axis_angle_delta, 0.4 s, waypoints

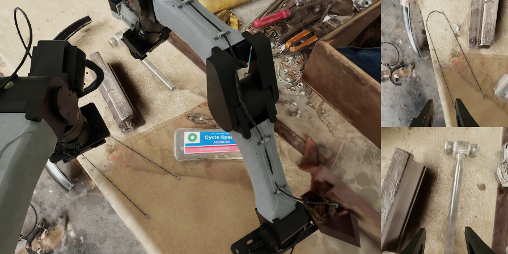R 544 -159 111, 41 14 -90, 34 -94 1, 52. L 327 56 176, 29 1 -96, 3 -100 -1, 29. Camera 22 -8 681, 40 -23 -89, -50 -87 0

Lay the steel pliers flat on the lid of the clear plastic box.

right position: -15.5 -4.5 2.0; rotation: -0.42 0.56 0.72 27.2; gripper: 5.2
left position: 0.0 0.0 0.0; rotation: 0.12 0.40 -0.91 0.1; gripper: 3.0
